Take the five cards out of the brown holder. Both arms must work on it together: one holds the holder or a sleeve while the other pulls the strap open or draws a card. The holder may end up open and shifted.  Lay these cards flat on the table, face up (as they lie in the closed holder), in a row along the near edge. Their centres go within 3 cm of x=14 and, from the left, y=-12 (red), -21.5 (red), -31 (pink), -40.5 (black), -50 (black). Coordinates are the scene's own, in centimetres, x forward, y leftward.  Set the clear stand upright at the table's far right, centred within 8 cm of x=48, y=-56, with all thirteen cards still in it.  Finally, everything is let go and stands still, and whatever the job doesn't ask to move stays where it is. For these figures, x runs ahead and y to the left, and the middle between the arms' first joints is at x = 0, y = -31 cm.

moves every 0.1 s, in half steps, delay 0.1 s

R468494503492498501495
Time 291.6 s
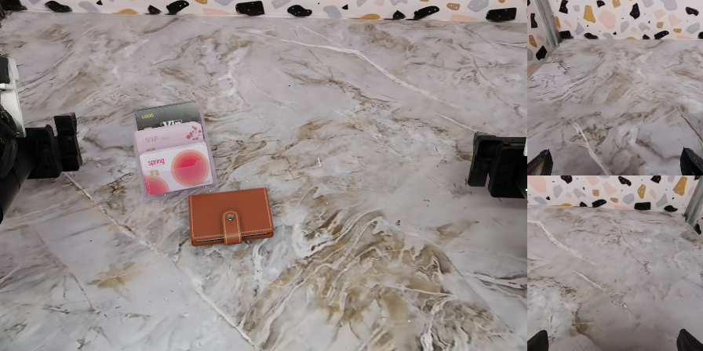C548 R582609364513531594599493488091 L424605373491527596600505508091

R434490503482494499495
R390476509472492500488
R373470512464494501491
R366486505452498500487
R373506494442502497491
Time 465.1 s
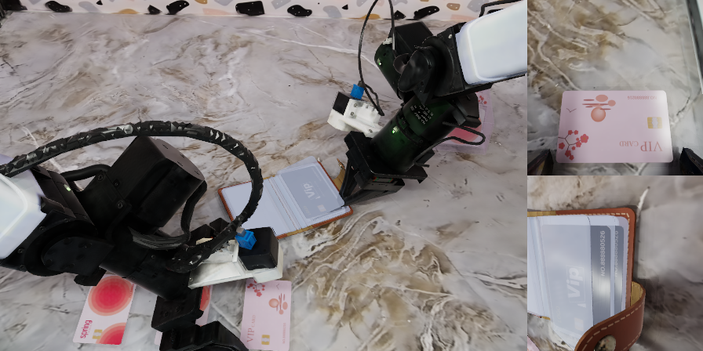C548 R526625352452587497582547533000 L496628314566575496493501400090

R506490502
R504488500
R504488500
R504488500
R504490500
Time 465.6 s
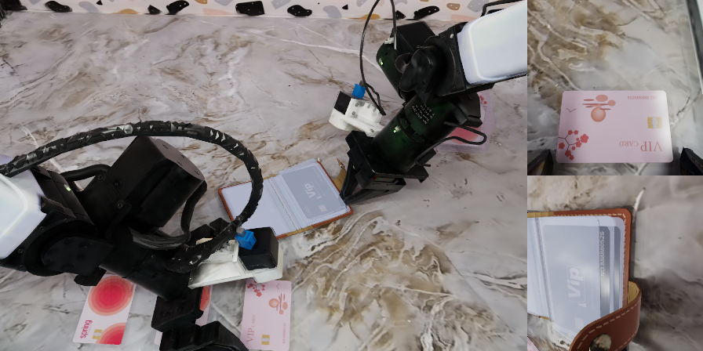C548 R527625352452587497582547533000 L496628314566575496493501400090

R502490500
R500490498
R498490498
R498492500
R498496500
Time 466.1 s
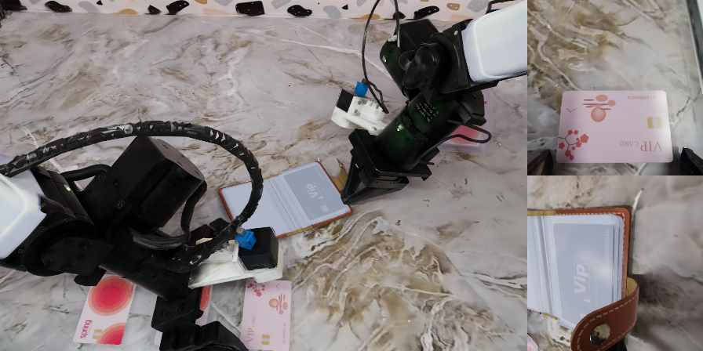C548 R527624352451587497582546534000 L496628314566575496493501400090

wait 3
R498504500498500500500
R500508500
R500516500494500498500
R500522498492500499500
R500522498492500499500
R500520500494500498500
R500514502
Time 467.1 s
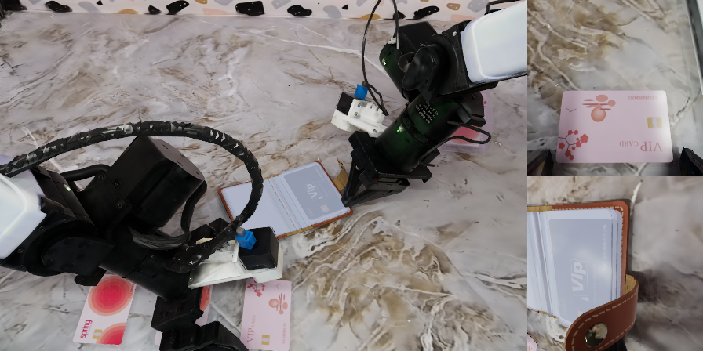C548 R528625352452588496582547534000 L496628314566575496493501400090

R500514502
R500514502
R500514502
R500514502
R500512500
R500512500
R500510500
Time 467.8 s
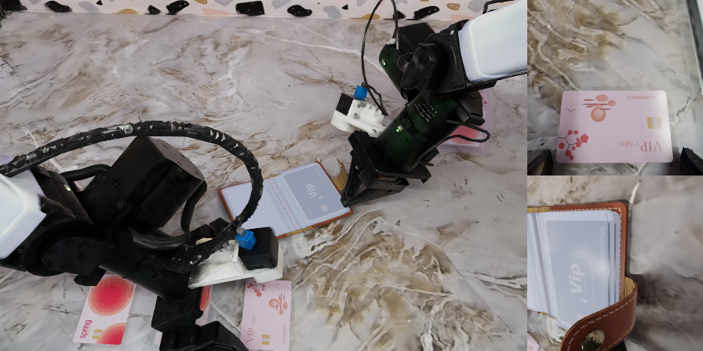C548 R527626352451587494582548533000 L496628314566575496493501400090

R502510500
R502510502
R502510502
R502510502
R502510502
R502510502
R504510502
R504510502
R500512500 L500476502
R496514496500498496500 L500454504
R496514494 L504428526502490496500
R493516493500496496500 L510414549505480494500
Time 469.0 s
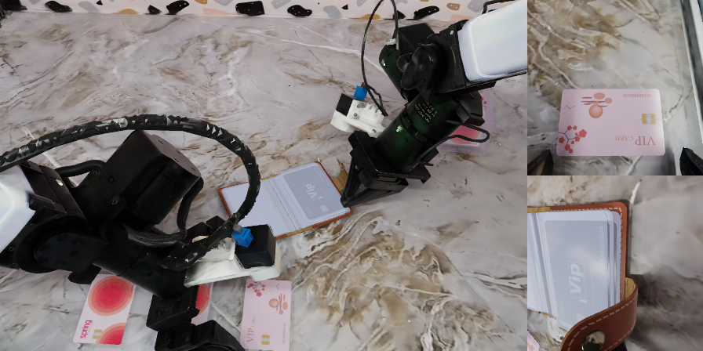C548 R527626352451587494581548532000 L495624314567574496493501400090

R487518489500494496500 L505424584505462490500
R483518487500492496500 L501438608507448487500
R472518482500488496500 L499460616507442487500
R466518479500486494500 L506466618511442483500
R464518479502484494500 L512466601513454483500
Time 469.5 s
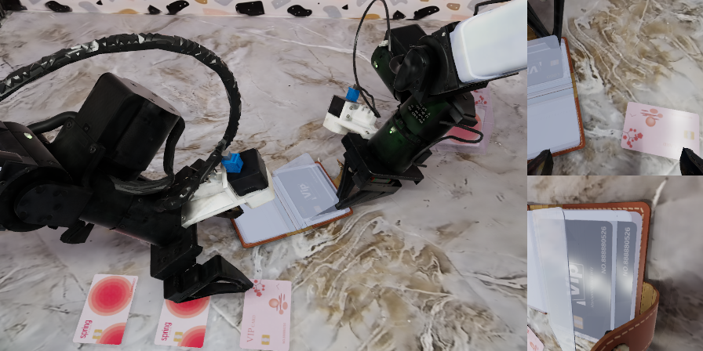C548 R524626351450586492580549535000 L495613328570570514516504401090

R466518479502484494500 L513470585513464485500
R481518486501490492500 L508474568511474489500
R489518487500494494500 L503478558509478491500
R491518487500494494500 L504480548507484493500
R491518489500494496500 L507480538507488493500
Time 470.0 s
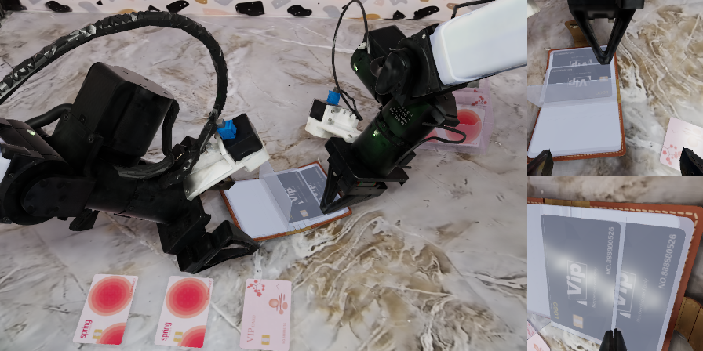C548 R520626349451587490578548539000 L494612337569567527532505405090

R491518489500494496500 L511480531507492493500
R491518487500494496500 L511480531507492493500
R491518489500494496500 L510480529508492495500
R491518487500496496500 L510482529508492495500
R491518487500496496500 L508482525506494496500
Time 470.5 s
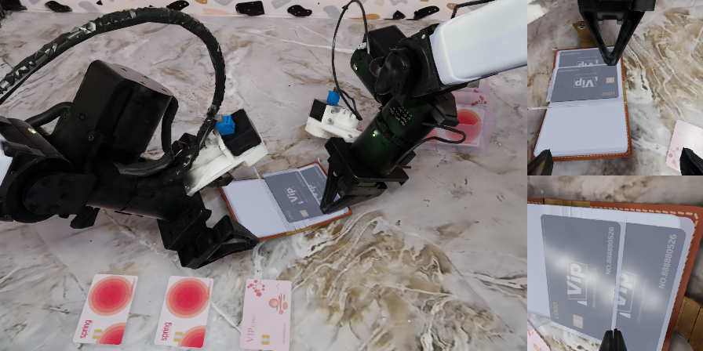C548 R520626349451587490578548540000 L494612339569566529534506406090

R491518489500496496500 L505486518506496496500
R491518487500496496500 L503492510
R491518487500494496500
R491518487500494496500
R491518489500496496500
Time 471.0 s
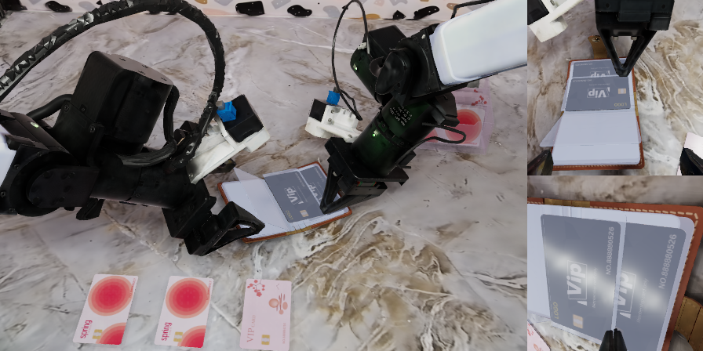C548 R520626349451587490578548540000 L495610342570564533537508407090

R491518487500496496500
R491518489500496496500
R491518489500496496500
R491518489500496496500
R491518489500496496500
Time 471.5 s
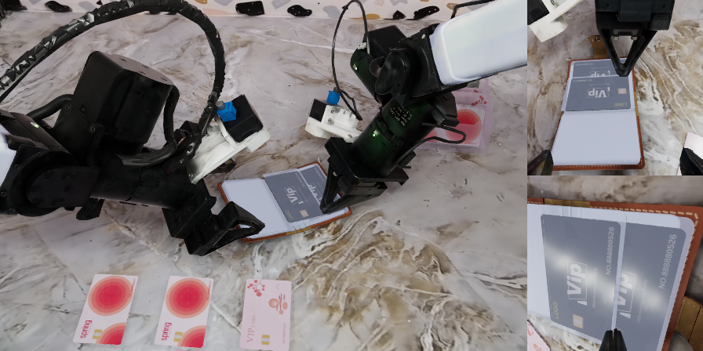C548 R520626349451587490578548540000 L495610342570564533537508407090

R491518489500496496500
R491518487500494496500
R491518487500494496500
R491518489500496496500 L516522519494500504500
R491518489500496496500 L533542541489498509500
R491518487500496496500 L545554555485498513500
R491518487500496496500 L545550559487498511500
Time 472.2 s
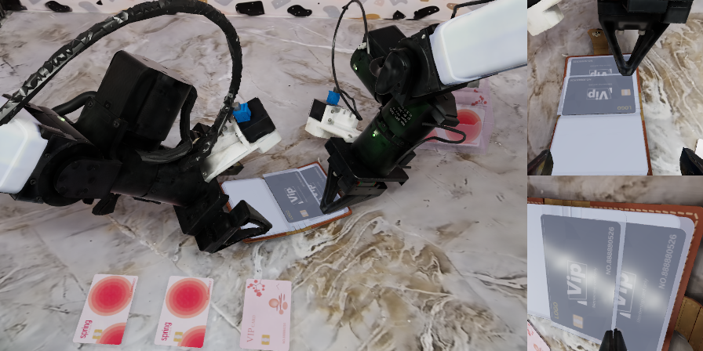C548 R520626349451587490578548540000 L498615346567568530537505407090

R491518487500496496500 L536540543491498509500
R491518489500496496500 L524542526491500509500
R491518489500496496500 L509532509493500507500
R491518487500496496500 L500520500494500504500
R491518487500496496500 L496508496
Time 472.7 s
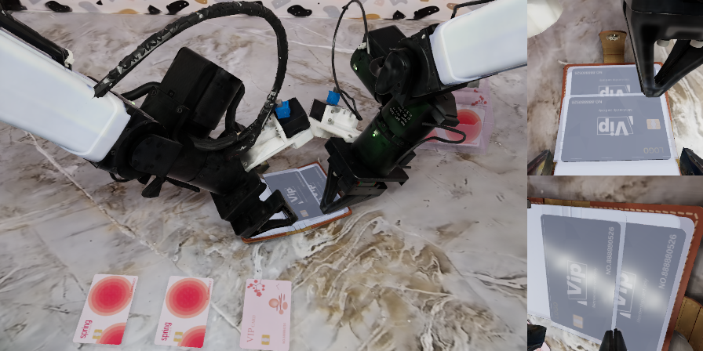C548 R520626349451587490578548540000 L505623353563573526537502407090

R491518487500496496500 L496502496
R491518487500496496500 L496502496
R491518489500496496500 L496504496
R491518489500496496500 L496504496
R491518487500496496500 L498504496
R491518487500496496500 L498502496
R491518489500496496500 L498502496
R491518487500496496500
R491518487500496496500
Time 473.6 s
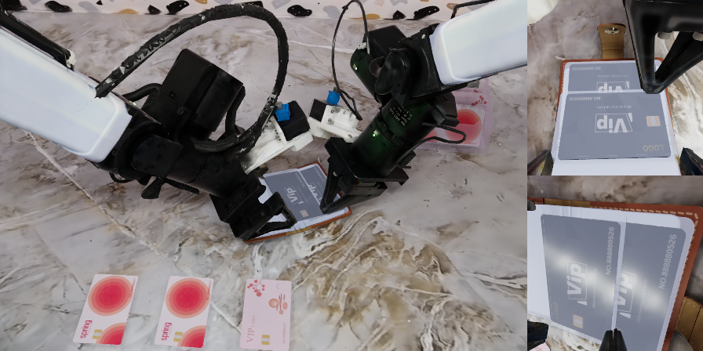C548 R520626349451587490578548540000 L505624353563574526537501407090

R491518489500496496500
R491518489500496496500
R491518487500496496500 L498498502
R491518487500496496500 L496498502
R491518489500496496500 L496498502
R491518489500496496500 L496498502
R491518487500496496500
R491518487500494496500
R491518489500496496500 L500510500498500502500
R491518489500496496500 L500520500
R491518487500496496500 L500520500
R491518487500496496500 L500518500
R491518487500496496500 L506510503
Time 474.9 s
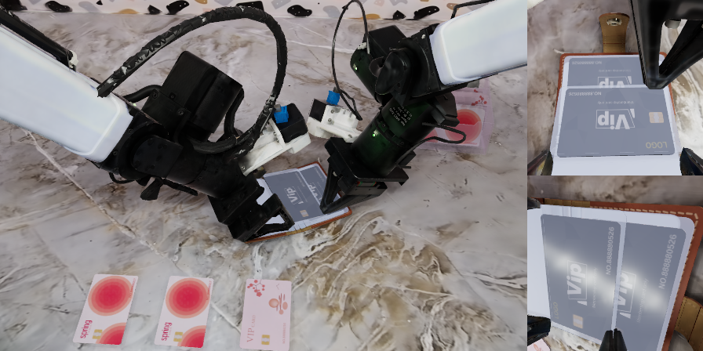C548 R520626349451587490578548540000 L504625353562575525537500407090

R491518487500496496500 L510508505
R491518489500496496500 L510508505
R491518489500496496500 L508506501
R491518487500496496500 L506504500500500500489
R491518487500496496500 L504504500500500500489
